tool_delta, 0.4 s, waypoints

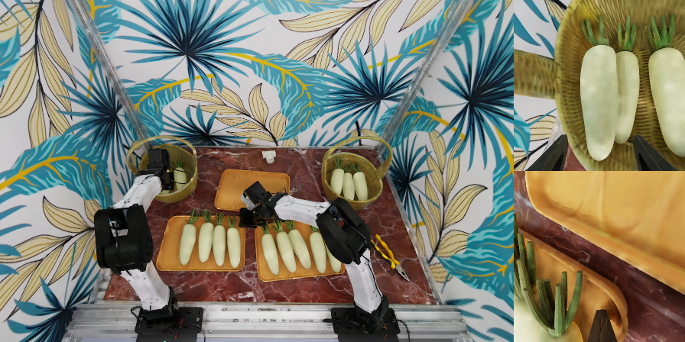R -56 870 416, -57 82 4, 81 55 22, 0. L -386 775 549, -42 77 48, 90 34 26, 61. Camera 889, 0 79 62, 100 -1 0

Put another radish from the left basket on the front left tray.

R484523510491494503500 L508500546502503501499
